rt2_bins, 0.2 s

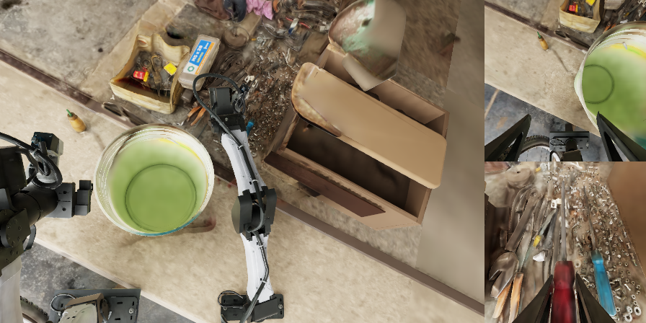R 628 -130 80, 62 -33 -71, -49 -87 -1, 29. L 275 257 307, 48 -2 -88, -1 -100 2, 92. Camera 144 20 908, 33 -21 -92, 1 -98 22

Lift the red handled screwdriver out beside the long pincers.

0 127 128 111 128 130 127 255 128 128 128 128 128 128 0
